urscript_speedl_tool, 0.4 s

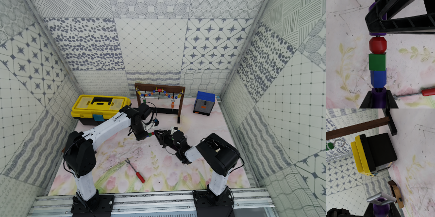R -28 759 437, -75 20 63, 1 95 -30, 16. L -106 740 400, 13 99 7, 49 0 -87, 16. Camera 876, 1 77 64, 100 -2 0

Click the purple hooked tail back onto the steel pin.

speedl(in_tool([0.009, -0.001, -0.002, 0.00, 0.00, 0.00]), a=5) # right
rq_move(252) # right
speedl(in_tool([0.007, 0.001, 0.002, 0.00, 0.00, 0.00]), a=5) # left
rq_move(252) # left
